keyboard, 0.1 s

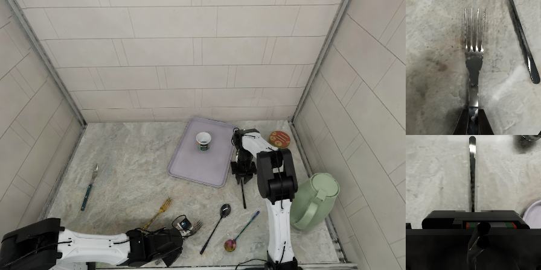R 167 875 479, 0 97 -24, -100 0 -1, 24. L -93 875 225, 39 86 34, 66 0 -76, 11. Camera 889, 0 76 65, 100 0 0

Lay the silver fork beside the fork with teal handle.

R> a11 r25 s2 i2 q4 L> d1 r10 x11
